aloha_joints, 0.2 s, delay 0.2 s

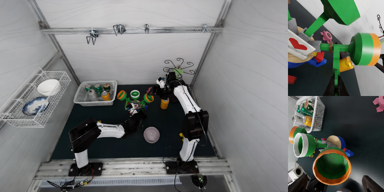R joints 8 106 101 -57 -37 13, 422 -141 233, 29 65 -70, 19 -76 -62, 87. L joints -58 108 56 37 -37 -61, 354 -61 155, 92 -32 -22, -4 -65 76, 3. Camera -135 -60 882, 65 -1 -76, -2 -100 0
[-1.020, 1.893, 0.974, 0.647, -0.649, -1.062, 0.04, 0.134, 1.845, 1.768, -0.991, -0.649, 0.230, 0.99]

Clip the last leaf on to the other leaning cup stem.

[-1.020, 1.894, 0.974, 0.648, -0.649, -1.062, 0.00, 0.135, 1.851, 1.777, -0.988, -0.653, 0.221, 1.00]
